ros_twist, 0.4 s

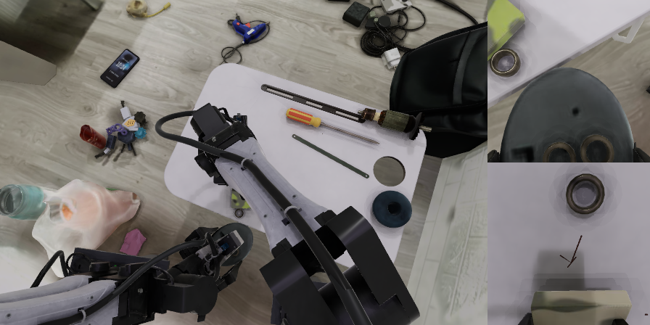R 265 -16 30, 6 -2 -100, 11 -99 3, 46. L 99 4 4, 45 -47 -76, -73 -68 -1, 86. Camera 141 -76 667, 23 9 -97, 12 -99 -6

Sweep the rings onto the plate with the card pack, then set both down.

right_twist: {linear: {x: -0.085, y: -0.009, z: -0.007}, angular: {x: -0.01, y: 0.05, z: -0.03}}
right_gripper: {position: 0.002}
left_twist: {linear: {x: 0.000, y: 0.000, z: 0.000}, angular: {x: 0.00, y: 0.00, z: 0.00}}
left_gripper: {position: 0.045}
